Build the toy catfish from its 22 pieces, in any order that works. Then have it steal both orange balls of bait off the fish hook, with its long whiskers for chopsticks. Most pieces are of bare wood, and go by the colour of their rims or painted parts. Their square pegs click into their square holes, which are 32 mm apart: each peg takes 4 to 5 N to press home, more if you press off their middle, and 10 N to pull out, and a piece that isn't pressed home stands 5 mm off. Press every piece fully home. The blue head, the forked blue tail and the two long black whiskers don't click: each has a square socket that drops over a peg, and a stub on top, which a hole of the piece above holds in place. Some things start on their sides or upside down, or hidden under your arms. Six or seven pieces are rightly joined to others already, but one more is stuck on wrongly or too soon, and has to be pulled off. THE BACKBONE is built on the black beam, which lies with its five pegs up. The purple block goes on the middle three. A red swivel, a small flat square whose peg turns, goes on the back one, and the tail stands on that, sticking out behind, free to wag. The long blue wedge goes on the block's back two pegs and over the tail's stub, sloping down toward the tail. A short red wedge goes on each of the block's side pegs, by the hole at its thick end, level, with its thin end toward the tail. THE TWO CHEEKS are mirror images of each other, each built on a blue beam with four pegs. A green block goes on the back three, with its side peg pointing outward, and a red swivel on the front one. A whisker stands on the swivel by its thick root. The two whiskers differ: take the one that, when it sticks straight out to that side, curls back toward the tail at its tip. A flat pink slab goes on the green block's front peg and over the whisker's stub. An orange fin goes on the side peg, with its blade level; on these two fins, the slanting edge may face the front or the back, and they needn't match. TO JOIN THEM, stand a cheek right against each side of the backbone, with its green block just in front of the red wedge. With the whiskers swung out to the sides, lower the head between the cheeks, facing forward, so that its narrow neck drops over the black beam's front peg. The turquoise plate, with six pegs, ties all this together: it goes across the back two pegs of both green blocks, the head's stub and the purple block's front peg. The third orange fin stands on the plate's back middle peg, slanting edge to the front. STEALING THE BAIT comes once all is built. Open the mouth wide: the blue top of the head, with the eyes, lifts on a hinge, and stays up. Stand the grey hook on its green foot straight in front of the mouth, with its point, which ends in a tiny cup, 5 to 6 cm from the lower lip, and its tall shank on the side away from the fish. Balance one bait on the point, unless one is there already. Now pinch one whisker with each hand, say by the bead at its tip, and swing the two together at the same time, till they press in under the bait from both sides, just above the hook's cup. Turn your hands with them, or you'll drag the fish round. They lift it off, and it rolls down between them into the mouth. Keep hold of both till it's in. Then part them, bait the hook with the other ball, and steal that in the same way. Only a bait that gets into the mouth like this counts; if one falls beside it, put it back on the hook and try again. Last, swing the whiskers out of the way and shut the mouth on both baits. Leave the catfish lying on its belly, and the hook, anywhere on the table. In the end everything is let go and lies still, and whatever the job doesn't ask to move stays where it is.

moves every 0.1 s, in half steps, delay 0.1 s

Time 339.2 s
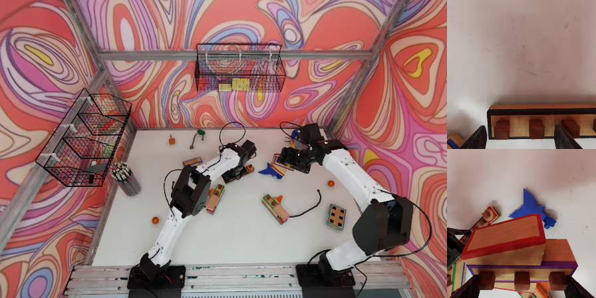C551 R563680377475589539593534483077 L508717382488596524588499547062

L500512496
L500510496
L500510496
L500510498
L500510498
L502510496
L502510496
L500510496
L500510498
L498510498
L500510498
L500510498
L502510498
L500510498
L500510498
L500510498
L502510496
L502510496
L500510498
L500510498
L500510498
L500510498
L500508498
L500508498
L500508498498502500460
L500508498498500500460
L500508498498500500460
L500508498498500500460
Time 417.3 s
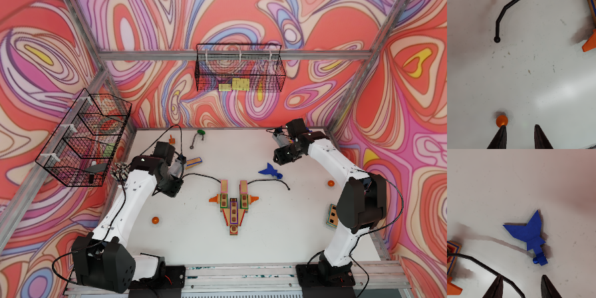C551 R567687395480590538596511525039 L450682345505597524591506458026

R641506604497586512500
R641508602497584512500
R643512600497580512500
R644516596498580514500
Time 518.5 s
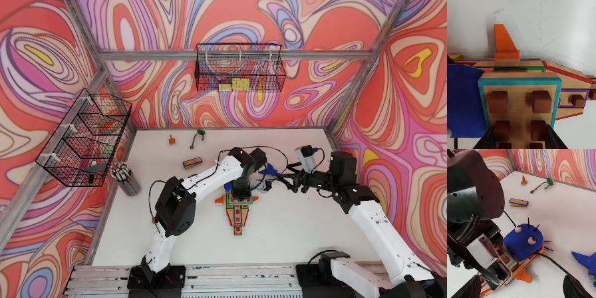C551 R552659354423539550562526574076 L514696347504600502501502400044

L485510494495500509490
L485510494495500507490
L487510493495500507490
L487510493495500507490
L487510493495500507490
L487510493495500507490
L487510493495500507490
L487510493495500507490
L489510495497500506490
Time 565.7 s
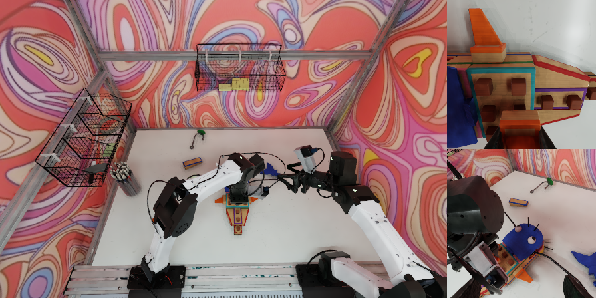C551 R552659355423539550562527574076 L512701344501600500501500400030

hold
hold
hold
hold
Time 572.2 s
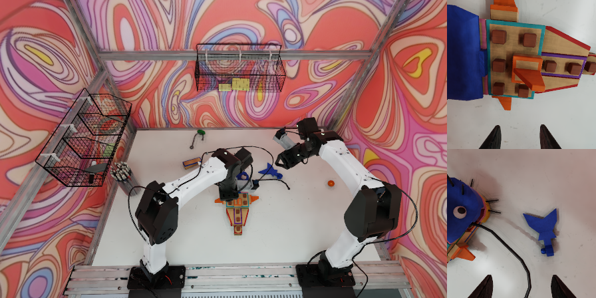C551 R560687386475595520575506566050 L502693344503600503512503401036

R553624508445466424500 L502494500
R549624492450468435500 L502492502
R543600469463476456500 L502494502
R532576464475484473500 L502494502
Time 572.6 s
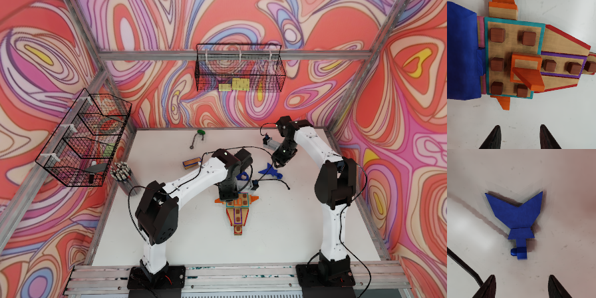C551 R564705390499600501568500573049 L502693344503600503513502401036

R520542467484490484500 L502494502
R511528475489492489500 L502494502
R506516483491494493500 L502494502
R504514481491494493500 L502494502
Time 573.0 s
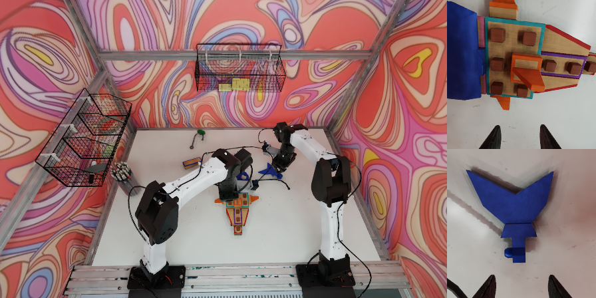C551 R567709388503600498566499575049 L502693344503600503513502401036

R504514479491494493500 L502494502
R504512479489494493500 L502494502
R501512478489494495500 L502494502
R502510480489494495500 L502494502
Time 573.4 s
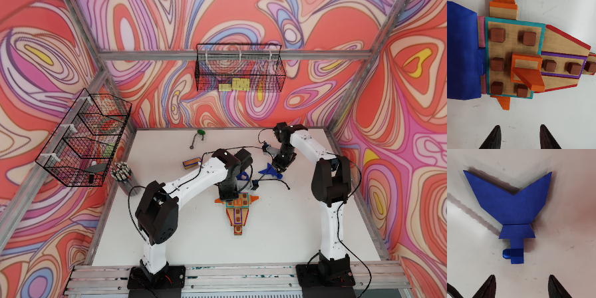C551 R567709388504600498566499575049 L502693344503600503513503401036

R502512480489494495500 L502494502
R502510480489494495500 L502494502
R502512480489496495500 L502494502
R502512480489496495500 L502494500
R501510478489496495500 L502494500
R502510480489496495500
R502512480489496495500
R501510478489496495500
R501526478489496495500
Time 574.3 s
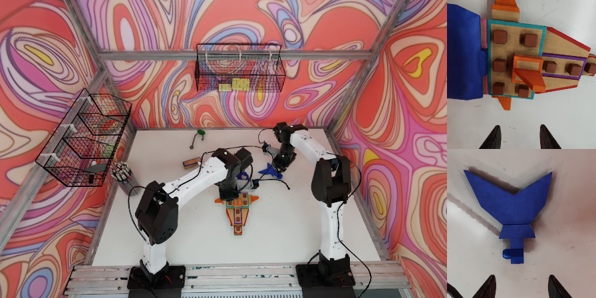C551 R567709388504600498566499575049 L502693344504600503513503401036

R503540475489496495500
R503544475489496495500
R501540478489496495500
R502534484491496495500
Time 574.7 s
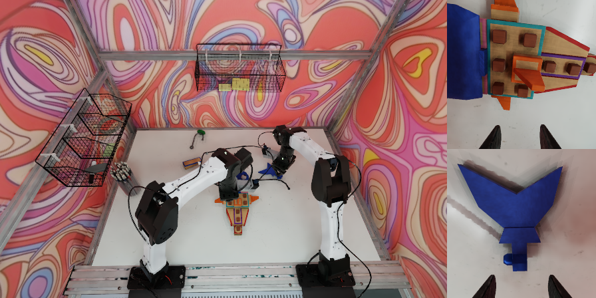C551 R567713387504600497566500575049 L502693344504600503513503401036

R502534484491496495500
R504538479489496495500
R503534477489496495500
R503536477489496495500
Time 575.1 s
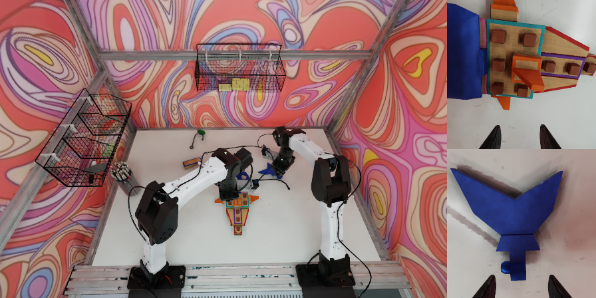C551 R567715388504600498566499575049 L502693344504600503513502401036

R503536477489496495500
R503536477489496495500
R504530479489496495500
R504526479489496495500
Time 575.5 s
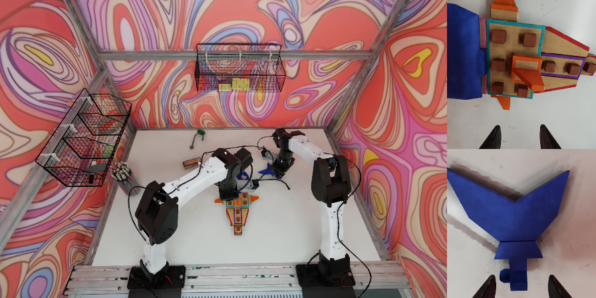C551 R567718387504600498566499575049 L502693344504600503513502401036

R503522477489496495500
R505522475487496493500
R505520475487496493500
R505518475487496493500
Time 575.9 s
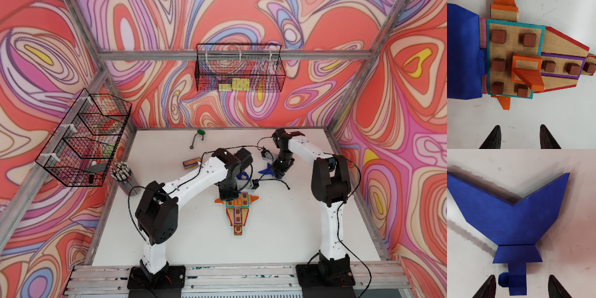C551 R567718388504600499566499575049 L502693344504600503513502401036

R505518475487496493500
R505518475487496495500
R505518475487496495500
R505518475487496495500
R505518475487496495500
R505518475487496495500
R505518475487496495500
R504514479489496495500
R502506486494498497500
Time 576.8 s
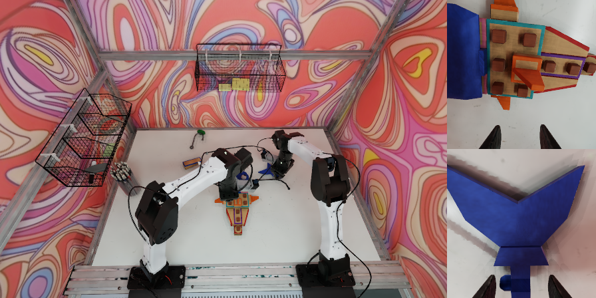C551 R567720386505600495565501576049 L502693344504600503513502401036

R501500492
R501498492
R501498492
R499498492
R499498492
R499498492
R501498492
R499498492
R499498494
R499498494
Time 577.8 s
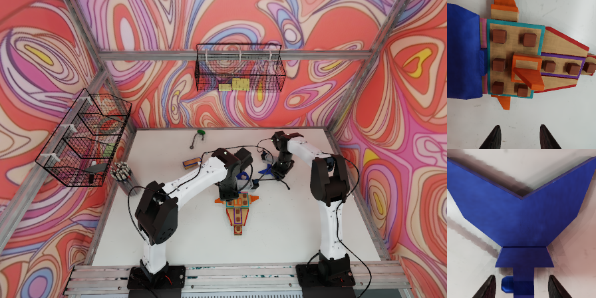C551 R568721385506600494565501576049 L502693344504600503513503401036

R500498496
R500498496
R500498496
R500498496
R500498496
R500498496
R498498496
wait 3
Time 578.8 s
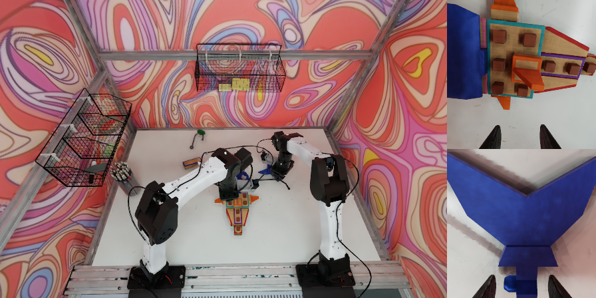C551 R567721385506600493565501576049 L502693344504600503513503401036

hold
hold
R500498500500500500460
R500498500500500500460
R500498502500500500470
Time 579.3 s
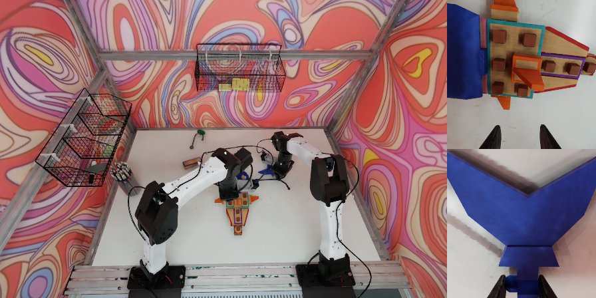C551 R567721384506600493565501576025 L502693344504600503513503401036

R500498502500500500476
R500498502500500500476
R500498502500500500476
R499462506504500502490 L496478500513518490500
R497426512508500501490 L494456503526534481500
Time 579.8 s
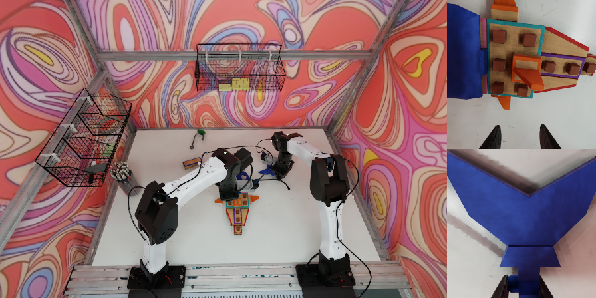C551 R567721384506600493565502576025 L502692344505600504512503401036

R493388507508500503490 L490442503541554475500
R488358503511500507490 L491442509551566474500
R474330483508498515490 L494452515558574481494
R462312464505498522490 L500460520563576485494
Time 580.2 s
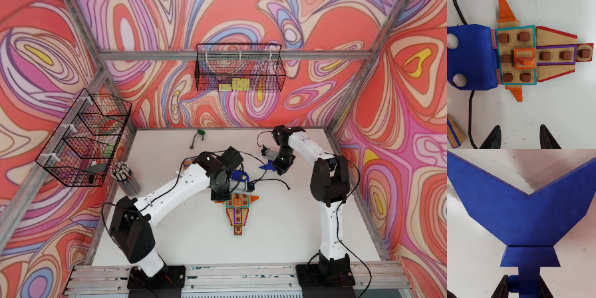C551 R566706386505600495564500577025 L499681343522595522488525404034

R426332432496498539490 L505458524569576490495
R396362401488496552490 L505454526576574493500
R367402379481492565490 L507448527580570497500
R349424381481492575490 L507444527585566500500
